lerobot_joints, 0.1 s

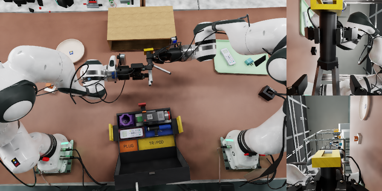R joints 10 27 19 -122 103 106 -62, 433 -19 246, -14 99 0, 0 0 -100, 27. L joints -51 17 9 -136 -131 107 67, 352 -29 246, 4 -100 -1, 1 -1 100, 79. Camera -57 17 1048, 33 0 -94, -2 -100 0
{"right_j1.pos": 10.1, "right_j2.pos": 27.4, "right_j3.pos": 18.6, "right_j4.pos": -122.0, "right_j5.pos": 102.8, "right_j6.pos": 106.4, "right_j7.pos": -61.9, "right_grip.pos": 30, "left_j1.pos": -51.2, "left_j2.pos": 17.2, "left_j3.pos": 8.6, "left_j4.pos": -136.0, "left_j5.pos": -130.9, "left_j6.pos": 107.2, "left_j7.pos": 66.7, "left_grip.pos": 88}

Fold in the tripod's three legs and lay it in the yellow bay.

{"right_j1.pos": 10.1, "right_j2.pos": 27.4, "right_j3.pos": 18.6, "right_j4.pos": -122.0, "right_j5.pos": 102.8, "right_j6.pos": 106.4, "right_j7.pos": -61.9, "right_grip.pos": 0, "left_j1.pos": -51.9, "left_j2.pos": 17.0, "left_j3.pos": 8.3, "left_j4.pos": -136.0, "left_j5.pos": -133.2, "left_j6.pos": 108.5, "left_j7.pos": 67.8, "left_grip.pos": 44}
